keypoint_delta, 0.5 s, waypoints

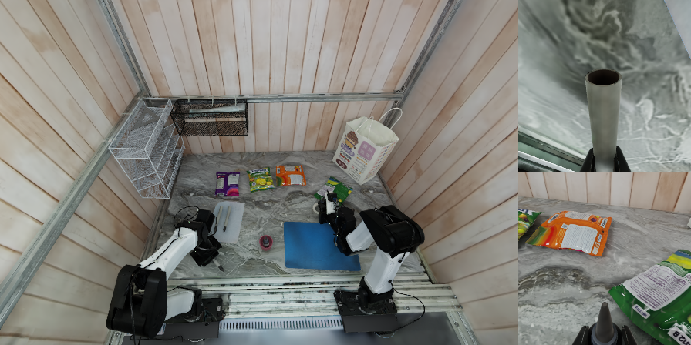R 273 836 515, -22 30 93, 97 -1 23, 24. L -200 858 279, 12 99 -4, 71 -6 70, 13. Camera 905, -1 76 64, 100 2 0

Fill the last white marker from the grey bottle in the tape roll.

R503471498486480496435470493 L524458512534486519547494548
